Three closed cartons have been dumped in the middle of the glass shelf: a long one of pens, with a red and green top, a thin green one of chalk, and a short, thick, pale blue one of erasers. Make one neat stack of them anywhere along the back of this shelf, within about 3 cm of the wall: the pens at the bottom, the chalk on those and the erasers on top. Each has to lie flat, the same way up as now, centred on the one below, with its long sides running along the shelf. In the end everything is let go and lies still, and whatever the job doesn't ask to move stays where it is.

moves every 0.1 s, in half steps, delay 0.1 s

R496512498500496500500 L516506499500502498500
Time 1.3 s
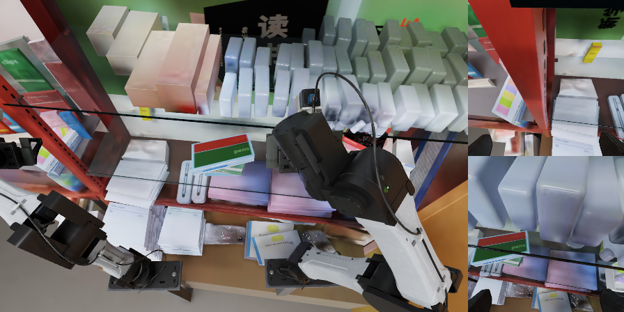C558 R525617342500560580600501499092 L357645360491551585599514503092

R492522497500492500500 L532514500
R487536493500486500500 L558524498498504494500
R485544489500482500500 L576518498500506496500
R481552487498480500500 L586514498502508496500
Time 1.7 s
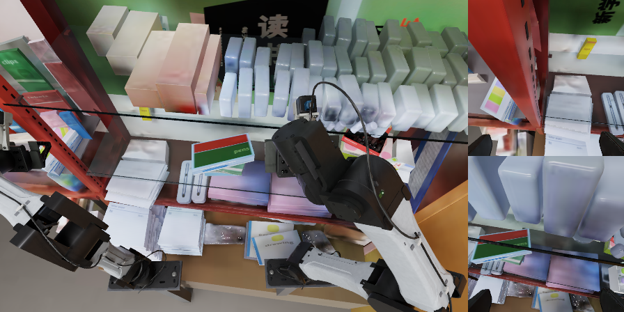C558 R524623342496559580600501503092 L364650360495554584600510500092

R477554486498476500500 L586516498502506496500
R475552488498476498500 L580520498500506494500
R475552486498476498500 L580522496500504494500
R475552486498474498500 L580524496500504494500
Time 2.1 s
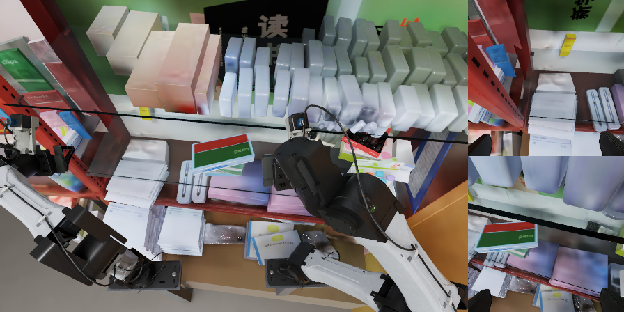C558 R521632340488560579599501513092 L378654359500554584600507495092

R477550486498476500500 L576524496500504494500
R477550486498476500500 L576524496499504492500
R475552488498476500500 L578528496497504490500
R477550488498476498500 L574528496497504490500
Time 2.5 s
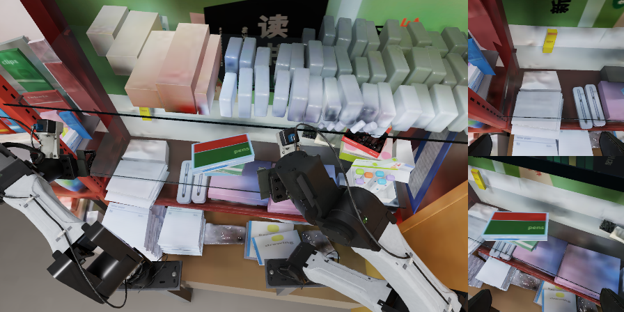C558 R517642338479560577597502525092 L392659359506555583600503491092

R477550490498476498500 L574526496497502492500
R479550494498478500500 L576528496497502492500
R481548493498478500500 L574528496497502490500
R480548496498476500500 L574528496497502488500
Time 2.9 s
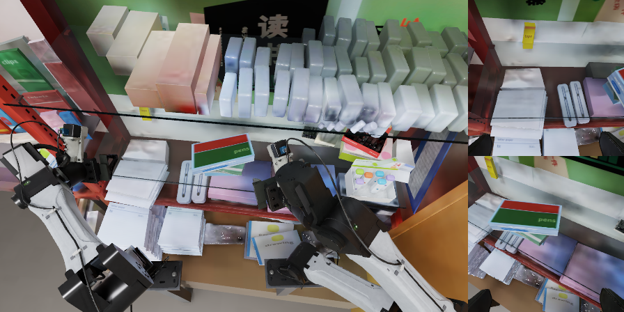C558 R514651336472561574594502535092 L405664359512556582599499486092

R478548500500476500500 L574530496497502486500
R478548500500476500500 L572528497495500488500
R478548502498474498500 L572528497495500486500
R479546508498474500500 L574528496495500486500
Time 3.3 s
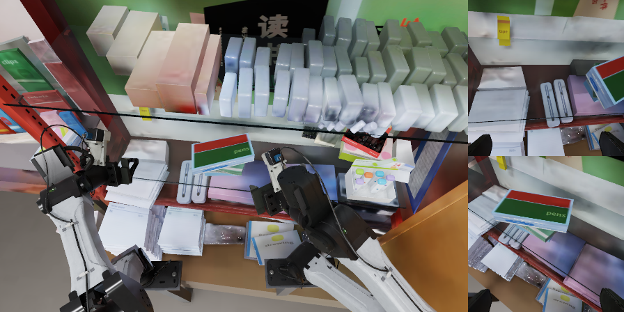C558 R512660338465562571590501543092 L421669358521556580598493479092

R479544508500474500500 L568530497495500486500
R477544514500472500500 L568528499493500484500
R478542522500470502500 L570528501493500484500
R478542526498472500500 L568528499493500484500
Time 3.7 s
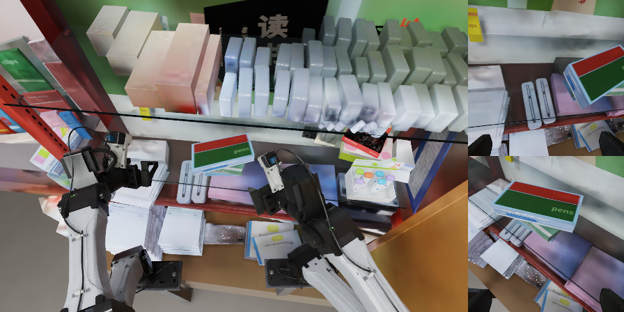C558 R511667341461561569587501549092 L433672359529556578596487474092

R477546536496470498500 L568526499493500483500
R478544548496470500500 L570524503491502483500
R482542552498474500500 L568522503491502483500
R482542554498474500500 L567524505491502483500
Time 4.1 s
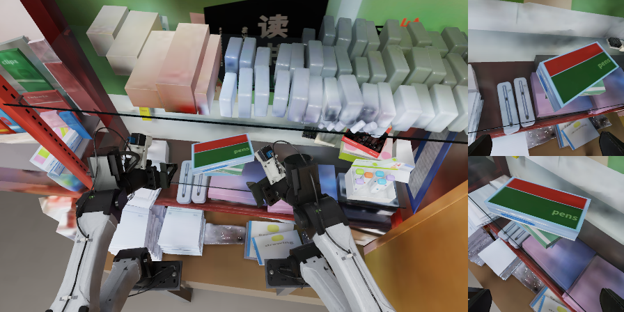C558 R509675352454562563582501558092 L449675359539554574592478467092

R484540555498474502500 L565526507491502483500
R488536553498478502500 L561526507489502483500
R488524529498482502500 L536522503489498489500
R486516523500486502500 L523522508491496493500
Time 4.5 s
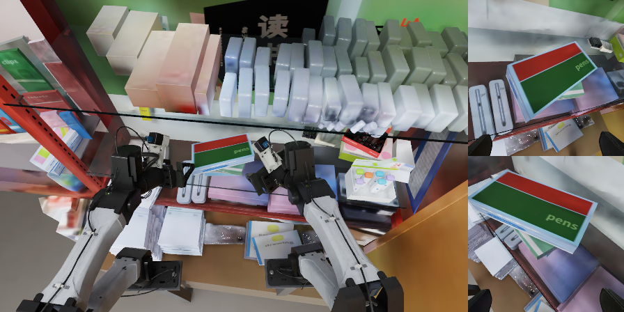C558 R508682359451565558577502564092 L459679359546555570589470465092

R484508527502488504500 L517516513498496494500
R488514531500492502500 L517520515498496496500
R490510527500494502500 L515522511496498496500
R492498523502496504500 L511518507
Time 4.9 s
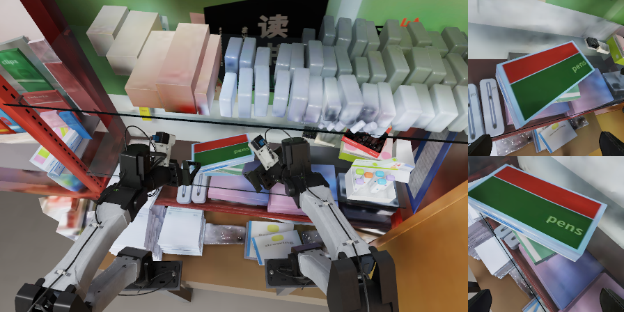C558 R507685363449565556575502567092 L462680362548554570588468465092

R492494521504496504500 L507516508
R492492521504496504500 L505514508
R490494521 L505514510
R490494523 L505514510
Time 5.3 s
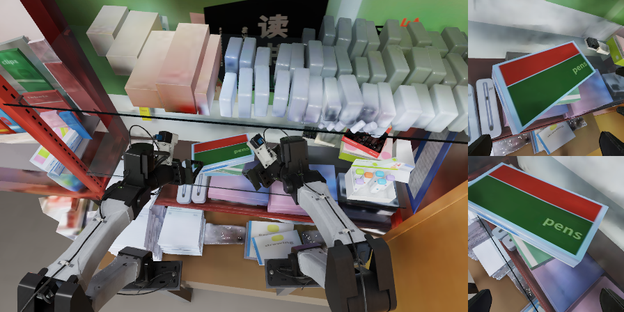C558 R506687365448565556574502567092 L463682363548554569588467465092

R488492523 L505516510
R489488519504498504500 L502512506
R491482515504498504500 L500510500
R493480513504498504500 L500506500
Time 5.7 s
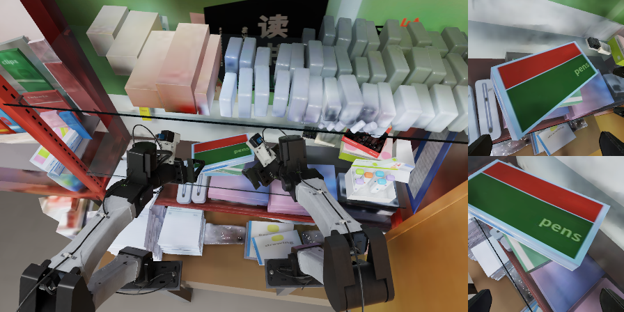C558 R506689367448565555574502567092 L464683364548554569588467465092

R495480512 L500506500
R493480513 L500506500
R493480513504498504500 L498506500
R493480513504498504500 L500506500
R493480513504498504500 L500506500
R493480513504498504500 L500504500
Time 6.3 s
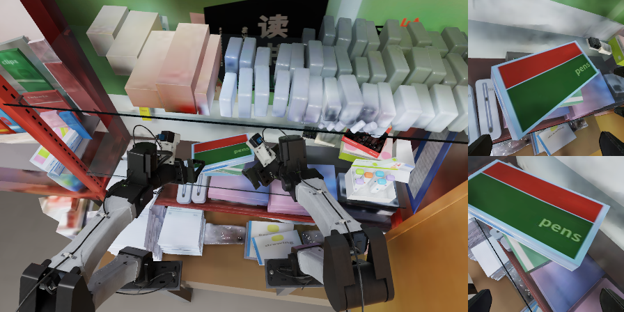C558 R506689367448565555574502567092 L464683364548554569588467465092

R493480513504498504500 L498504500
R493478513504498504500 L500504498
R495480508 L498504500
R496488504 L500504500
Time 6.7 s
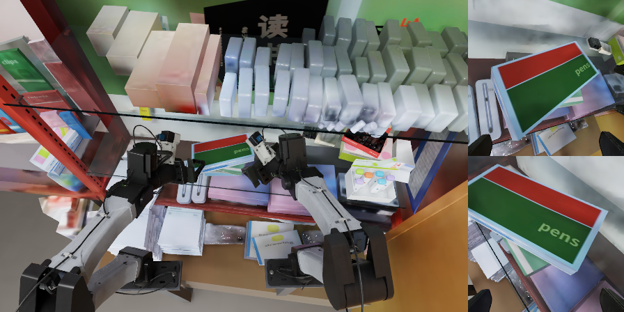C558 R505687368447564556574502567092 L464683364548554569588467465092

R498494502
R498494502
R498494502
R498494502
R498494502
R498496502
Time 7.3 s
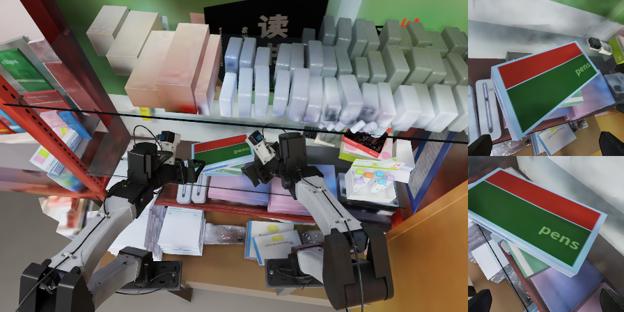C558 R505686368447564556574502568092 L464683364547554569588467466092

hold
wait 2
R494514504 L499508508
R491530509 L497518518502500500500
R489546517 L500534532
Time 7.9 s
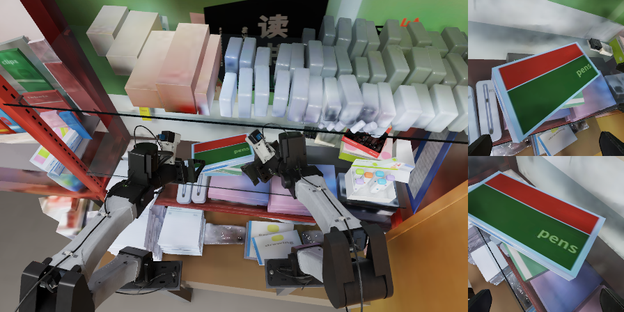C558 R504686372446561558573500568092 L465685367547553570588467465092

R489562517490502499500 L505542538
R492560503488502497500 L502534526
R494552504490502497500 L502524524
R495540510496502498500 L504514530502500500500
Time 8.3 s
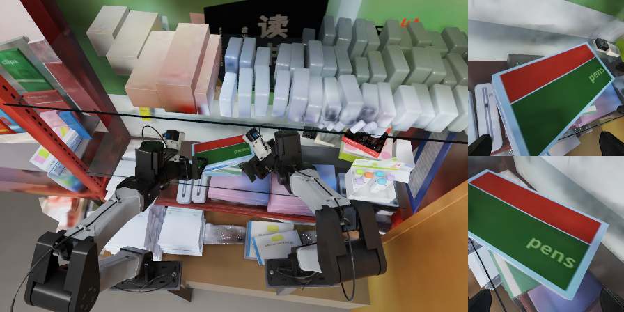C558 R502691375446561557573501568092 L466690371547554570588467466092

R497540508494504496500 L506512530
R496534506494504496500 L506504528
R497526508 L504496530504500498500
R497522510 L504488532506498498500
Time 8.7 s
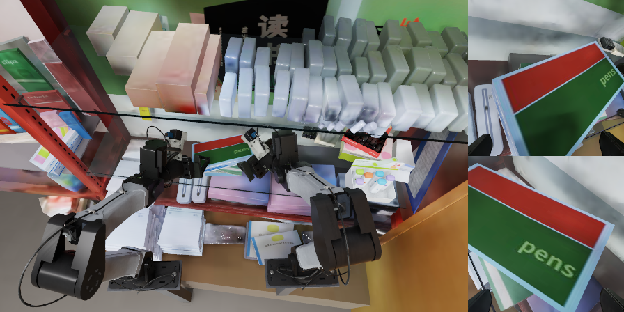C558 R502695377446563556573502568092 L466695375547555569588467466092

R498516506 L504482526508500497500
R498506504 L501482518506500500500
L501488512504500500500
R500502502500500500500 L499494510502498500500
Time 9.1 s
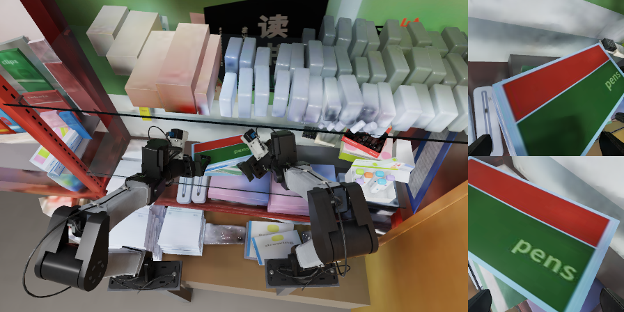C558 R502697378446563556573502568092 L467695376547554570588467466092

L498498506500498500500
L498498506
L500496504
L500496504
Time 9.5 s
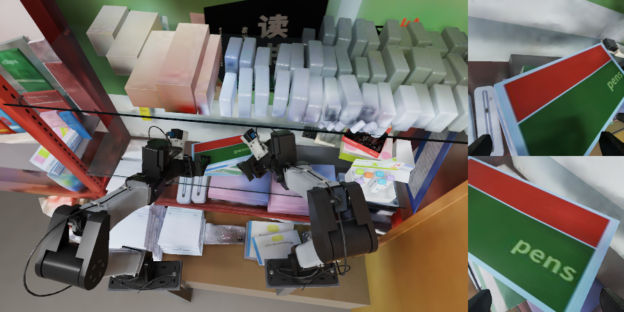C558 R502697378446563556573502568092 L466696376546555570588467467092

L500496504
L500496504
L500496504
L500496504
L500496504
L500496504
L500494504
L500494504
L500494504
L500494504
L500494504
L500494504
L500494504
L500494504
L500494504
L500494504
L500496504
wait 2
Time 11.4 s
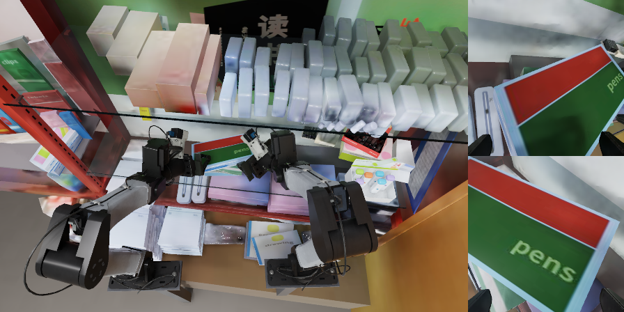C558 R502697378446563556573502568092 L467696377546554570588467467092

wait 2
R492504497500502498500 L511478507504502500500
R484506495 L521460514508502497500
R463502483498494504500 L542458505508512493500
R448500472497486508500 L555472488503518490500
R447500466495482510500 L556482478499522490500
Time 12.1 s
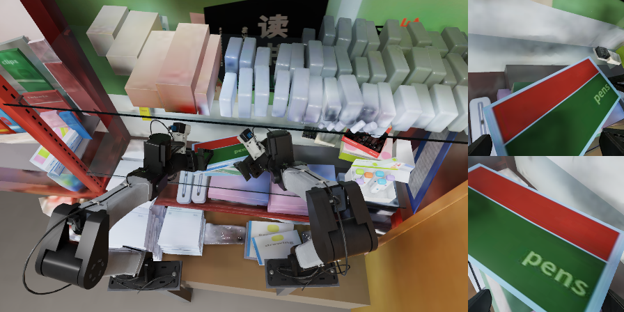C558 R498696378445562556572501569092 L471689379550550571587467462092

R441498458493476513500 L554484474499524488500
R455498465493480513500 L535486483499516490500
R466496472495484510500 L521488490502512494500
R475474482501488508500 L512470493504508496500
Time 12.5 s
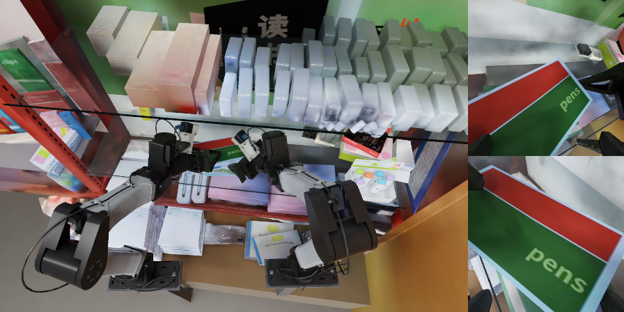C558 R493695376440560552568504574092 L477687377558547566582463455092

R479452488507490508500 L508450495508506495500
R481434487507492508500 L504438494508504497500
R483418491509494507500 L499428492510502497500
R484428497511494507500 L499446492508502499500
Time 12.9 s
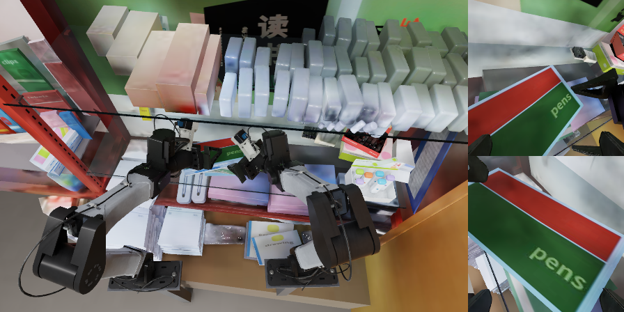C558 R492690374438559551566505575092 L478681377559546567581463455092

R488452499508496505500 L500468494506502500500
R492478495 L500486494
R494486494 L499492492
R494484494 L500492494
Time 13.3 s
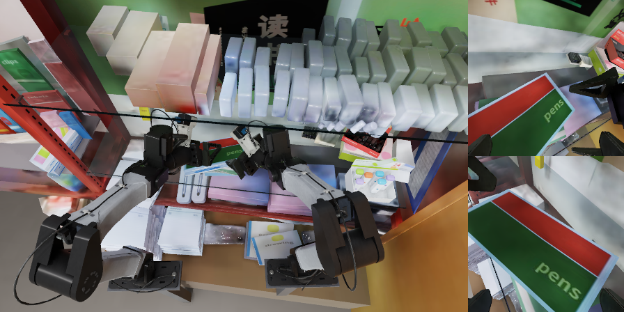C558 R492686375437557553566503575092 L478678377559545567581463454092

R494486494 L500490494
R494484494 L500490494
R494484494 L500490494
R494486494 L500490494
R494484496 L500490494
R494484494 L500490494
R494484494 L502492496
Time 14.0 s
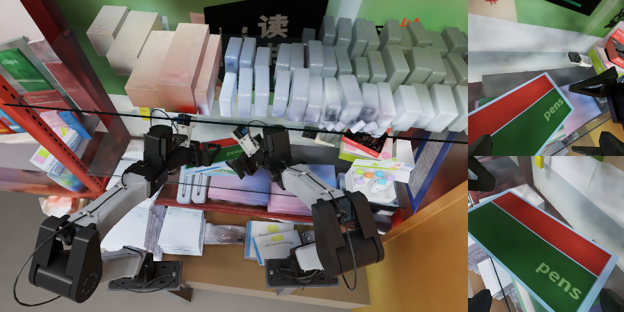C558 R492686375437557552565503575092 L478677376559545568581464454092

R494484496 L502496496
R494484496
R494484496
R494484496
R494484496
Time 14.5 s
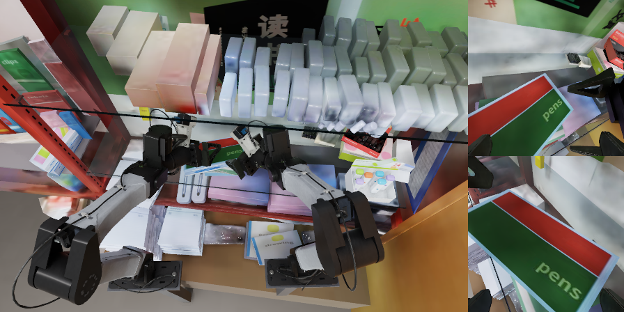C558 R492686375437557552565504576092 L478677376559544568581464453092

R494484496
R496486498
R498492498
hold
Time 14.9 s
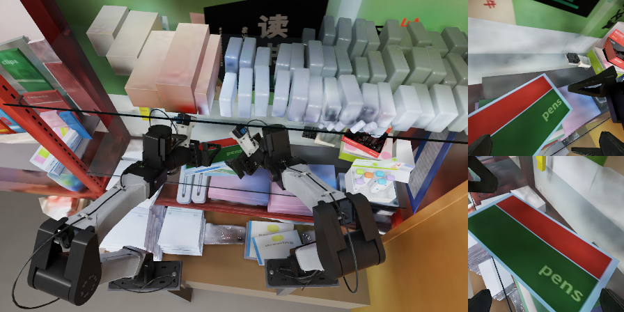C558 R491685374436556552565503576092 L478676376559544567581464453092

hold
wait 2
R504498496500504500500 L500502496500496496500
R507502491 L497502492497492492500
R513506487500510500500 L495506486495486486500
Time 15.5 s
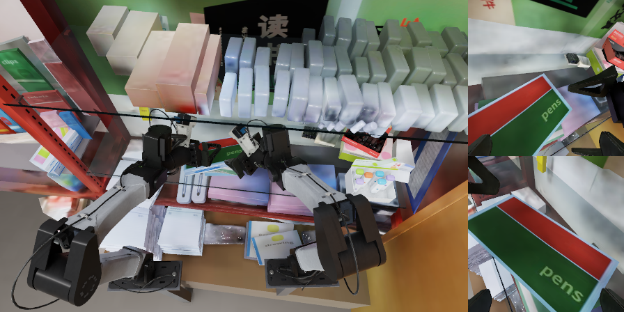C558 R491683374435555553565503576092 L478674376560542568580464452092

R521514480498516498500 L493520481491480481500
R528526472494522498500 L488528477486472475500
R536532471494526496500 L484532475482466471500
R540534471494530496500 L480530473479462467500
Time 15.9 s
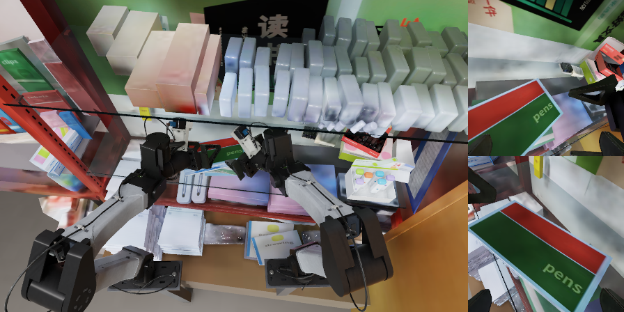C558 R493681370439553559570502571092 L478674372558534574579453460092

R542532471494532496500 L478530476479458465500
R542532471494532496500 L476530476479456463500
R544534471494534496500 L474532478479456463500
R544540471492532497500 L471534482479454463500
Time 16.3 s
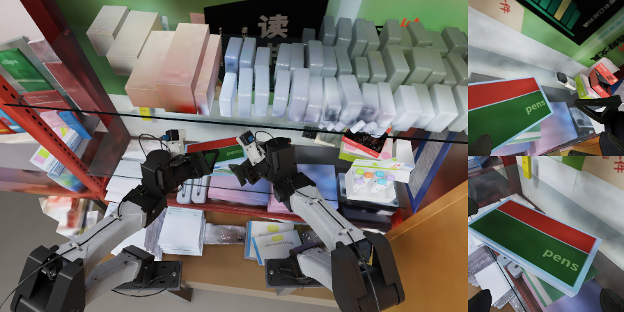C558 R496679367445551566577502563092 L478674367552530580575439474092

R546544470490532495500 L471536484479452463500
R544544475490532495500 L471540488481452461500
R542544475492530495500 L467542490481450461500
R541544479492528495500 L465548493479450463500
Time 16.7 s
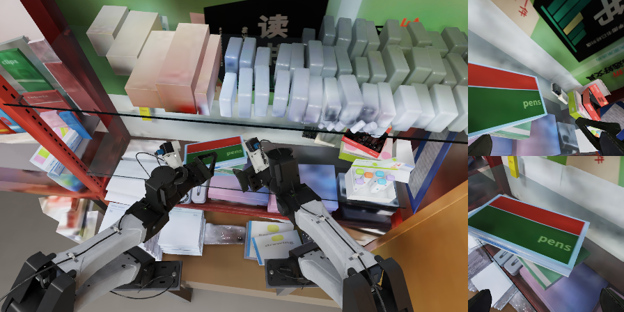C558 R501680362453551572585503553092 L478677364541526587564423493092

R541546479492528495500 L465548495481450463500
R537544481492526495500 L464550499483450461500
R537546481492524495500 L464560499481450463500
R535546485492522495500 L464568501479450465500
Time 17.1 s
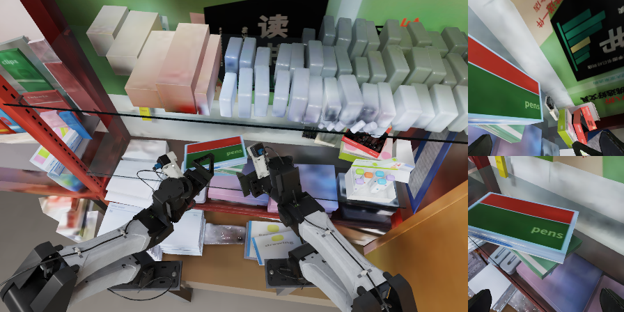C558 R504681360458551575589504546092 L477679363531524592549413506092

R531548486492520495500 L464566501481450465500
R529548486492518495500 L464568505483450465500
R527548488491516493500 L464570503483452465500
R523546492491514493500 L464558501486462477500
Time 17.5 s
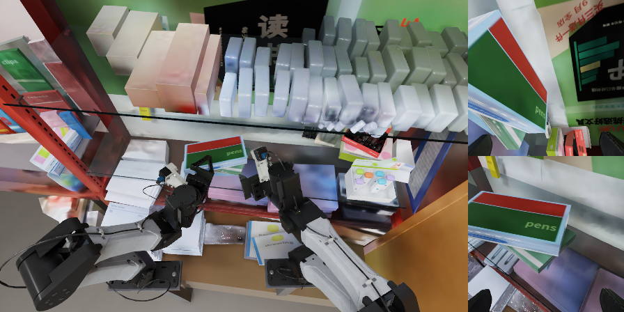C558 R506682358462551578591505541092 L476686365517526595531407520092

R521544492491512493500 L466550501488466479500
R521546490491512493500 L470542500492468479500
R521544490491510493500 L476544500493470481500
R521544492491510493500 L478536500495472482500
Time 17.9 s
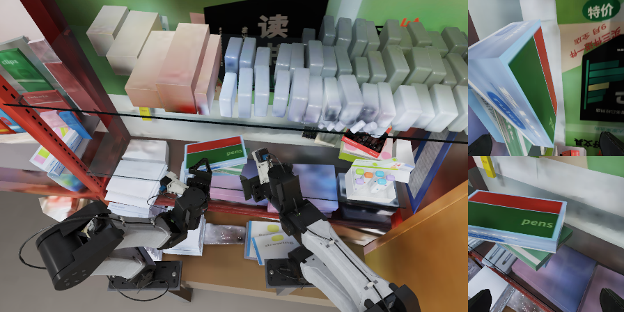C558 R507683358464551578592505539092 L474692365508530595518406528092

R519544493491510493500 L480528502495474482500
R519546493491510493500 L484522503497476482500
R519544493493510492500 L486516501499482486500
R519542493493508492500 L486520499497482490500
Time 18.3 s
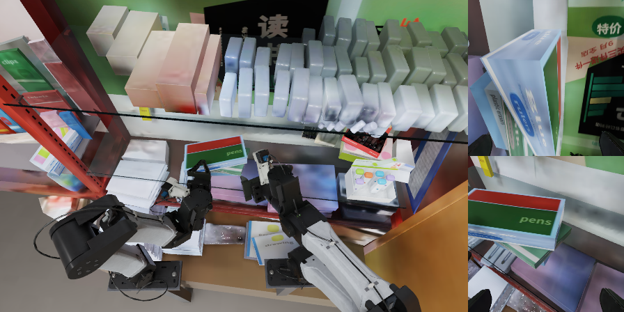C558 R507684358465551579593505537092 L473695366502531595508405531092

R519540493493508492500 L486520499497482488500
R518538495493508492500 L488518499497486492500
R518540495491508493500 L488516499498488496500
R516540495491508493500 L490514499498492500500
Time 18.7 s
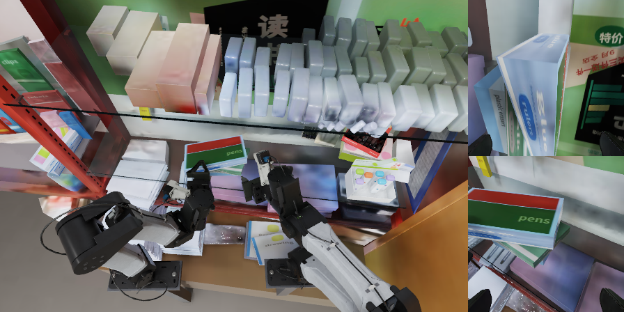C558 R508684357466551579593505537092 L473695366499532595502405532092

R516540495491506493500 L490514497498492500500
R516538495493506492500 L490514497498494502500
R516538495493506492500 L490514497498494502500
R516540495491506493500 L490514497498494502500
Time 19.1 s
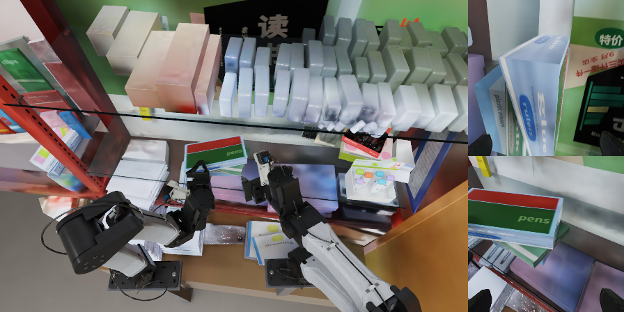C558 R508684357466551579593505537092 L473695366499532595501405532092

R516540495491506493500 L490514497498494502500
R516538495493506492500 L490514497498494502500
R516538495493506492500 L490512497498494502500
R516540495491506493500 L490514497498494502500
R516540495491506493500 L492510497
R516538495493506492500 L492510497
R516538495493506492500 L494508496
